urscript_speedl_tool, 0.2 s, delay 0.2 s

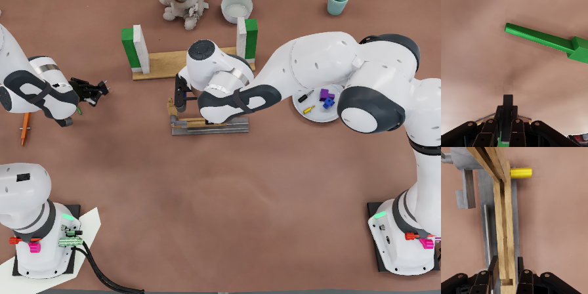R -44 1184 645, 0 100 0, -1 0 100, 28. L -420 1186 751, 48 71 52, -73 0 68, 14. Camera 1232, -1 91 41, 100 1 0

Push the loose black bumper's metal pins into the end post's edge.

speedl(in_tool([0.036, -0.009, -0.120, 0.00, 0.02, 0.41]), a=5) # right
rq_move(175) # right
speedl(in_tool([-0.019, -0.092, 0.021, 0.21, 0.00, 0.24]), a=5) # left
rq_move(255) # left
